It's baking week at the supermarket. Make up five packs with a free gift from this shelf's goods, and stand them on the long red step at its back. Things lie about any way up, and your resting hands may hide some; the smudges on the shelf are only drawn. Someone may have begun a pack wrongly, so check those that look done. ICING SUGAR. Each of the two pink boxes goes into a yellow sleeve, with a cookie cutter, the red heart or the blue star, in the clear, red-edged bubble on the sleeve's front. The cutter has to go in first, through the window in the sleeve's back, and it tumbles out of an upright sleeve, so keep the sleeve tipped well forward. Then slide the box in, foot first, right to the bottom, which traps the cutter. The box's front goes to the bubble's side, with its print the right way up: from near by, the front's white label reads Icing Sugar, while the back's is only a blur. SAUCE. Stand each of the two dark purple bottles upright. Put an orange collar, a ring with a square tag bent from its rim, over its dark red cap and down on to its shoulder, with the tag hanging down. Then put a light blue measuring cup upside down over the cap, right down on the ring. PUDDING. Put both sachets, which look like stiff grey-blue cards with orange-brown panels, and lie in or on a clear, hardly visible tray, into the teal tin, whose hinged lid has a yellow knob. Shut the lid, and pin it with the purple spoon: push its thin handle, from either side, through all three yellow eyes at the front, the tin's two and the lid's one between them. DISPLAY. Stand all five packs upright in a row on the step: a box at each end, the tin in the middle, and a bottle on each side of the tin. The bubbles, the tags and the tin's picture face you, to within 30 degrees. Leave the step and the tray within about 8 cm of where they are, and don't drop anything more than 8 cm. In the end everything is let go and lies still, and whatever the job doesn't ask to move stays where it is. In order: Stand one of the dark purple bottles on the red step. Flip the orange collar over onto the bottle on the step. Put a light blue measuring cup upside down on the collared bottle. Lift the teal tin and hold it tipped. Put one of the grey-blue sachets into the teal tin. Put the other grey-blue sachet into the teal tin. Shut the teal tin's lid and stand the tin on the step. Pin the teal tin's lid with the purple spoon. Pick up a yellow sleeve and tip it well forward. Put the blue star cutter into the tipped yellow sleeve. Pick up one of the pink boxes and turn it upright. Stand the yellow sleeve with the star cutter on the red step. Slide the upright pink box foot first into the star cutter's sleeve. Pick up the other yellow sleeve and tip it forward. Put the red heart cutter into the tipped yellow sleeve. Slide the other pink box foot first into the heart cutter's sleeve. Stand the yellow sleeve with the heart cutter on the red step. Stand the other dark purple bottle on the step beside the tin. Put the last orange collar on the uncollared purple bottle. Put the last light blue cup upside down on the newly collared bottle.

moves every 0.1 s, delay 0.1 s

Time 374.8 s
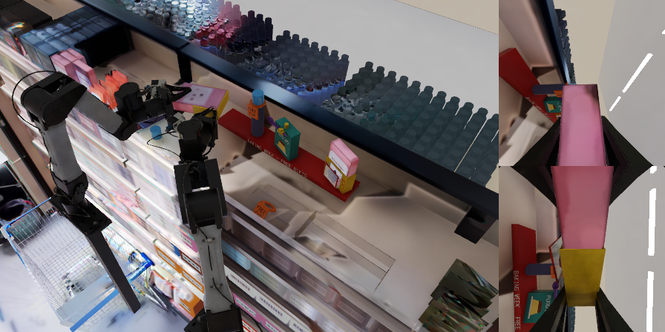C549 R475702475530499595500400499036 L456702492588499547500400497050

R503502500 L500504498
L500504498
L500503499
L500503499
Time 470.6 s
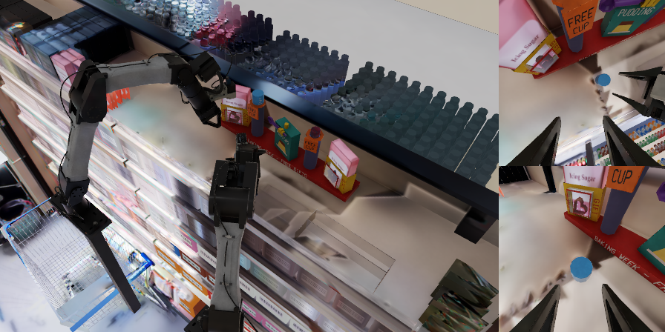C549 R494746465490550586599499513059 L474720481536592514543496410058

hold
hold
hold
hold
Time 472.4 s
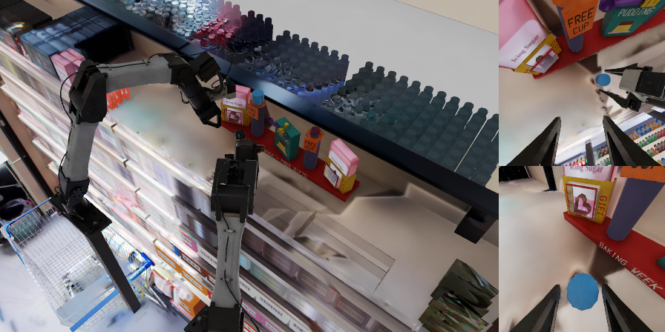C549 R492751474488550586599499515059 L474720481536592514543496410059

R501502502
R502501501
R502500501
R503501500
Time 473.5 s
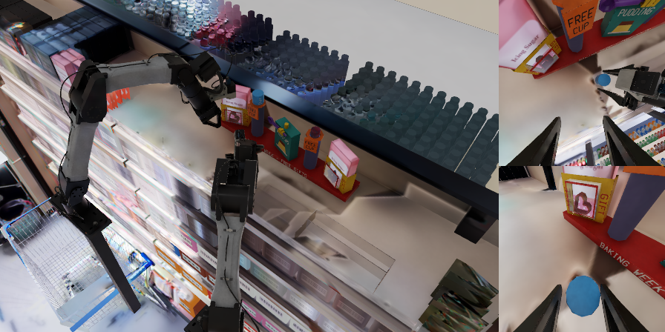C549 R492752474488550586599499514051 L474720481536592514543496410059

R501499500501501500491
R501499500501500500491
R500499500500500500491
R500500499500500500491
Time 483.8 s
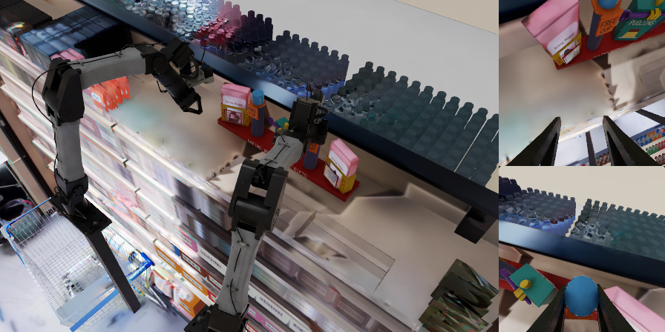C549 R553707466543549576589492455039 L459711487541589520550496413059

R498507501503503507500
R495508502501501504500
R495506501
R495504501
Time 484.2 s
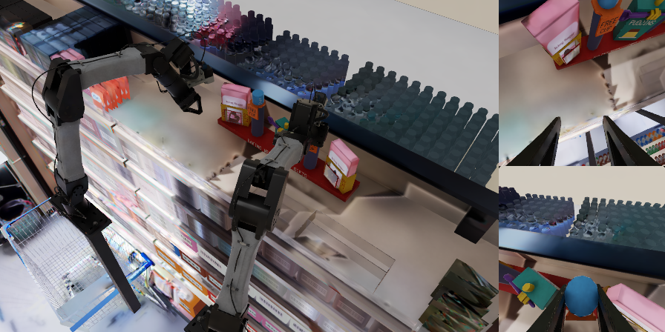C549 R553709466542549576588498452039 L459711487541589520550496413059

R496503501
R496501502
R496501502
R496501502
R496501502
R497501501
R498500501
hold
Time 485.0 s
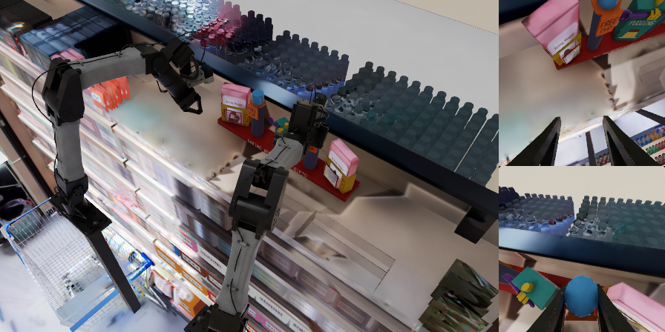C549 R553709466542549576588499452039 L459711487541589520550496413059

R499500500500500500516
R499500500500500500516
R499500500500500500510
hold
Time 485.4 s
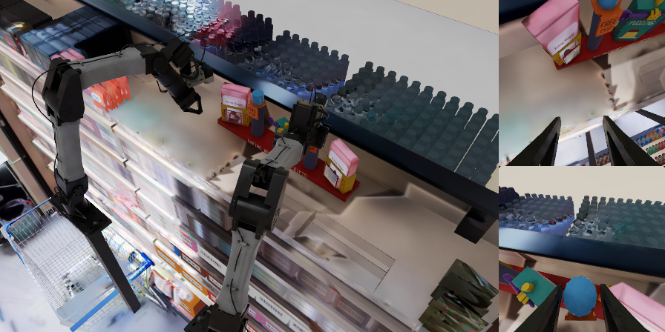C549 R553710466542549576588499452054 L459711487541589520550496413059

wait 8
R500498499 L497499500
R500498499 L495498500
R498492494 L482493500502498498500
R495485490 L469488499503496497500
R494480489 L462485498504495496500
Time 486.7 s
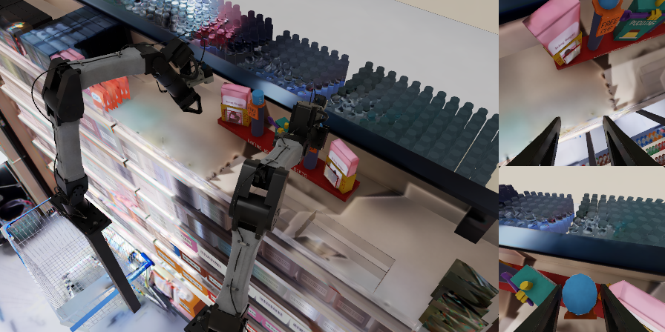C549 R552713464542552575588499452055 L454710488541589522553497415059

R492464485503500499500 L459478497505495494500
R490450481505500498500 L459478495506496494500
R488442479506500498500 L456482494505496494500
R492446471504500498500 L457483494504497494500
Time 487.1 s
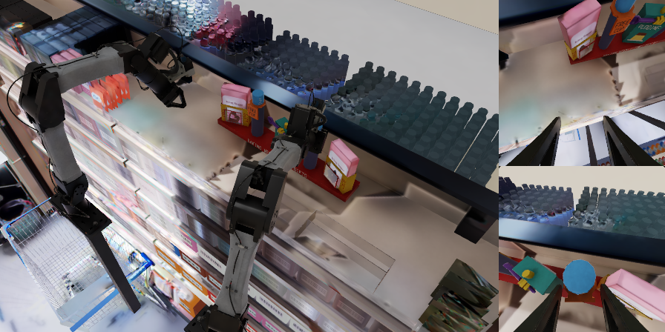C549 R550707459541552575588499452055 L441703489544584532560499420059

R497456462502500499500 L458484493504497494500
R501466460500500499500 L463486492504498494500
R504472458499500500500 L475491491502500496500
R509475454498500500500 L486495492501501497500
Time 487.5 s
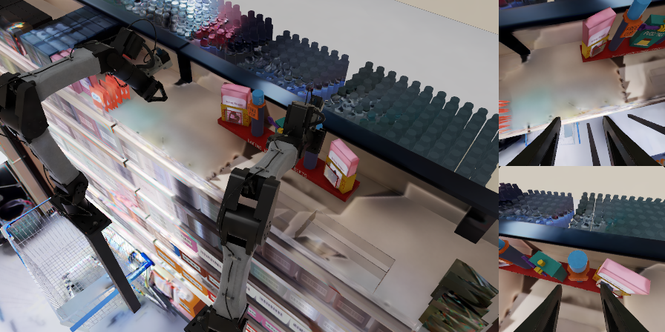C549 R548702450541555573587499451055 L430697490545580539564501423059

R510476451498500500500 L492501491
R507476465 L493503491
R505476466500498499500 L495503490
R504480461498498499500 L496503490
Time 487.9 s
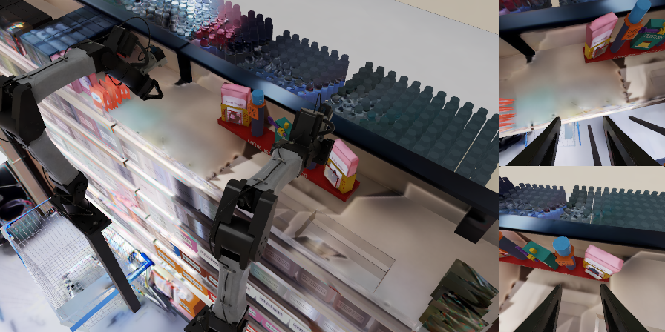C549 R550699438542558570586499450055 L429697490546580539564501423059

R505482453497498500500 L497503490
R505478465 L496503490
R504477466500498498500 L496503490
R503482462498497499500 L498502492
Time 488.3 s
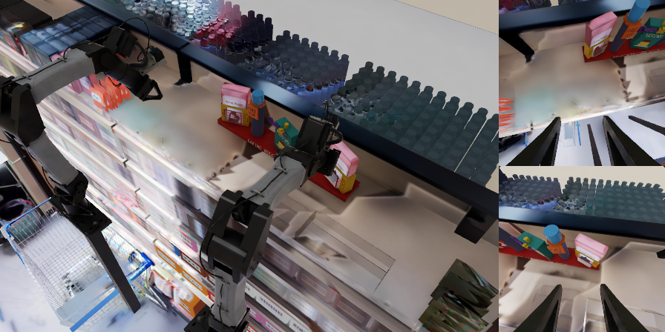C549 R552698424541563566586498449055 L428697489547580538563500423059

R505484454496498500500 L499501495
R505481466 L500502497
R503481467499497498500 L500501499
R501484465498497499500
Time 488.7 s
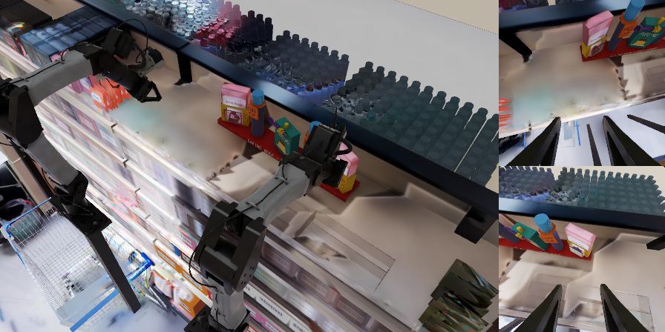C549 R554697413540568562586497448055 L428698488547580537563499422059

R502486461498498499500
R503484467499498498500
R500485477500497498500
R499488481500497499500
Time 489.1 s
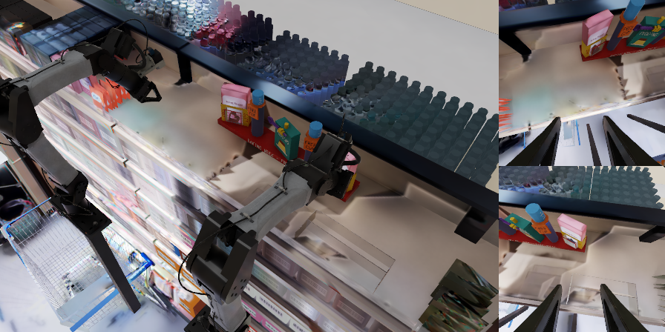C549 R556696404540570559585496448055 L428698487547580537563499422059

R498490482500497500500
R499489481500498500500
R499488483
R498487485501498499500
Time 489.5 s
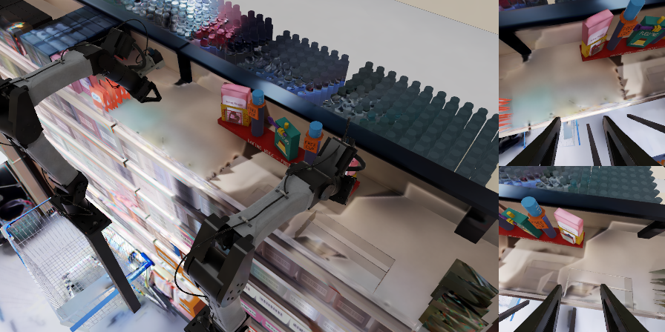C549 R556696400539572558585497448055 L428698487547580537563499422059

R498488486500499499500
R498488486
R499487486
R499486488
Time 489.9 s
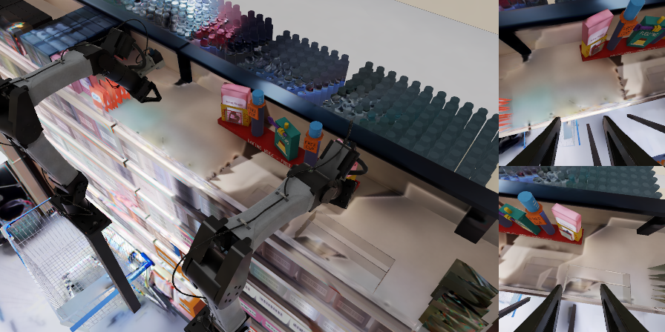C549 R557696397538573556585496447055 L428698487547580537563499422059

R498488491
R497489494
R497490494
R498490494
R498490494
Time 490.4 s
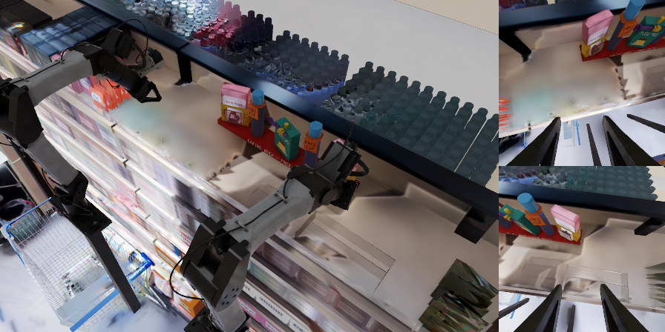C549 R557696396538573557585496447055 L428698487547580537563499422059

R498491496
R498493498
R499497499
hold
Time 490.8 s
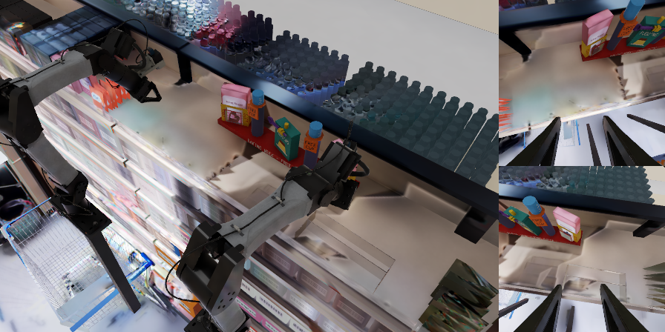C549 R556694395539571558586496449055 L428698487547580537563499422059

hold
hold
hold
hold
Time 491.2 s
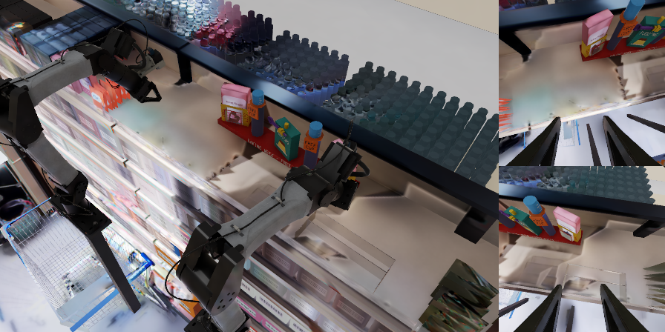C549 R556694395538572558586496449055 L428698487547580537563499422059

hold
hold
hold
hold
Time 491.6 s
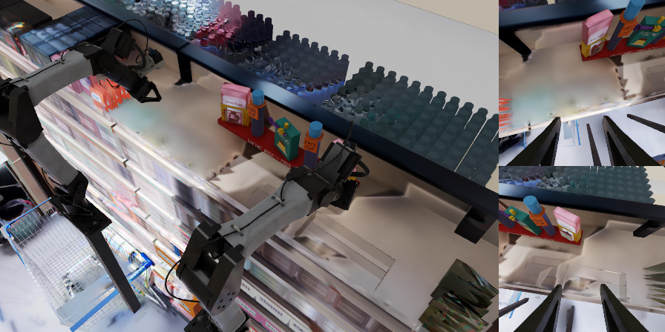C549 R556694395538572558586496449055 L428698487547580537563499422059

hold
hold
hold
hold
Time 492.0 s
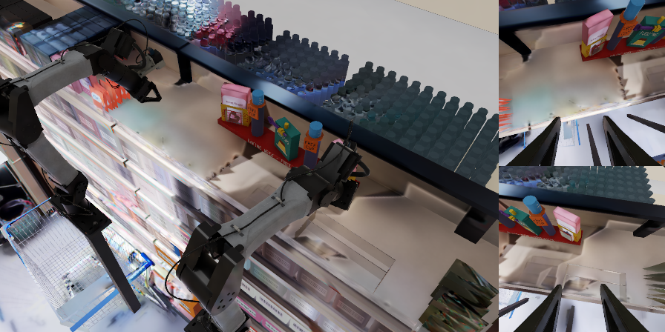C549 R556694395538572558586496449055 L428698487547580537563499422059

done
